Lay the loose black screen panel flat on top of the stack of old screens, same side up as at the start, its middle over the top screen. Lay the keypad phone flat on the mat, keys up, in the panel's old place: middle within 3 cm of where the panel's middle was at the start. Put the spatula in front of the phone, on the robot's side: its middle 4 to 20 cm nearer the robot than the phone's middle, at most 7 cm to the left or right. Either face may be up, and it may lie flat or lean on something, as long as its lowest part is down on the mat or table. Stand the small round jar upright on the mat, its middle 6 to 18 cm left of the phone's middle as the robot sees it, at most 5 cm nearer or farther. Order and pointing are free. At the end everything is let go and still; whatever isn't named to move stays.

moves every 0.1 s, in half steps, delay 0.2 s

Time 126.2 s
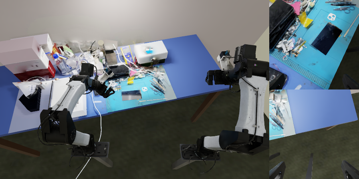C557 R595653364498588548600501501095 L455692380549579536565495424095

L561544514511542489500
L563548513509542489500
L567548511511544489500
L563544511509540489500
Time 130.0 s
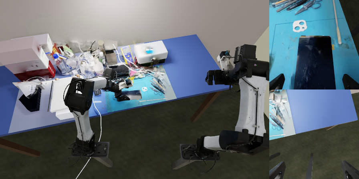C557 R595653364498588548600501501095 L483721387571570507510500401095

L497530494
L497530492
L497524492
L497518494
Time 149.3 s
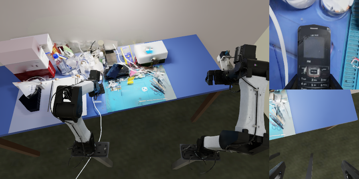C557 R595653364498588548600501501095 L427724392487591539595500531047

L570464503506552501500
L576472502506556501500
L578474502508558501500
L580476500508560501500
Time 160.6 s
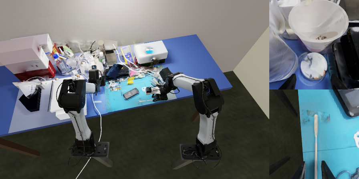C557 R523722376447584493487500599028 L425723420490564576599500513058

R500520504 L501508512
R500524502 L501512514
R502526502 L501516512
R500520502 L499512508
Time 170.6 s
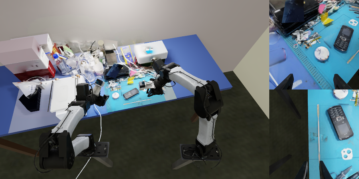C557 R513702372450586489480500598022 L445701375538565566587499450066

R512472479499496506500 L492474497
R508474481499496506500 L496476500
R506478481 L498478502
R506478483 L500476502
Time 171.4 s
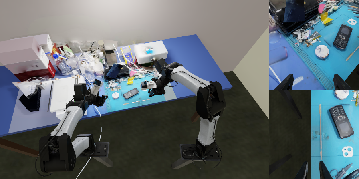C557 R515699371449585489478500598022 L443699373539565566587499450066

R500504498
R500506500
R500506502
R500504502
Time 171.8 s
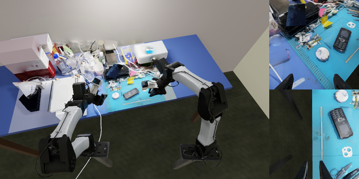C557 R516697370447584488478500598022 L443697374539563567586500450066

R500504502
R500504502
R500504502
R500504502
R500504502
R500504502
R500504502
R500504502
R500504502
R500504502
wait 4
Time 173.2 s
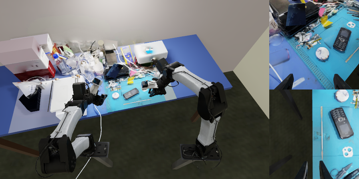C557 R516698370448584488478500598022 L443697374539563567587500450066

hold
hold
hold
hold
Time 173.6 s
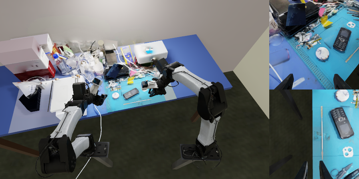C557 R516698370448584488478500598022 L443697374539563567587500450066

hold
hold
hold
hold
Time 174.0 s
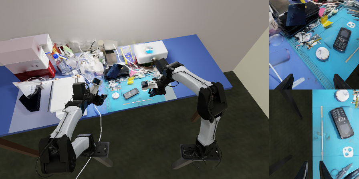C557 R516698370448584488478500598022 L443697374539563567587500450066

hold
hold
hold
hold
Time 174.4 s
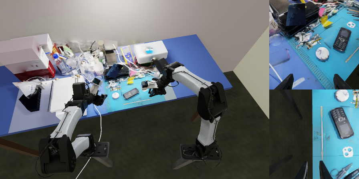C557 R516698370448584488478500598022 L443697374539563567587500450066

done
